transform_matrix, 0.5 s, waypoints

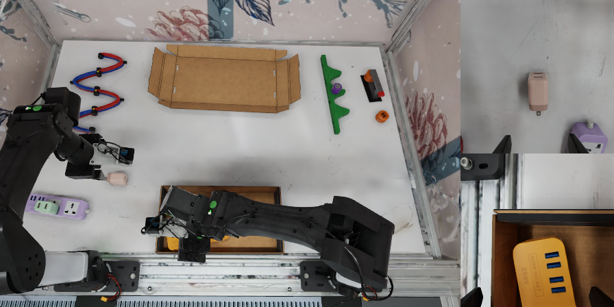R 88 88 53, -15 40 -90, 99 3 -15, 91. L 251 297 112, 0 -14 -99, -100 2 -1, 48. Camera -12 -4 847, 38 -2 -92, 0 -100 2
right matrix: 0.033 0.988 -0.150 0.088 0.915 0.030 0.401 0.088 0.401 -0.151 -0.904 0.053; gripper: 0.091
left matrix: -0.018 -1.000 0.003 0.251 -0.990 0.017 -0.139 0.297 0.139 -0.006 -0.990 0.112; gripper: 0.048

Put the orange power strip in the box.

right matrix: 0.035 0.988 -0.149 0.089 0.915 0.028 0.402 0.086 0.401 -0.151 -0.904 0.033; gripper: 0.086
left matrix: -0.015 -1.000 0.002 0.251 -0.990 0.015 -0.140 0.297 0.140 -0.004 -0.990 0.112
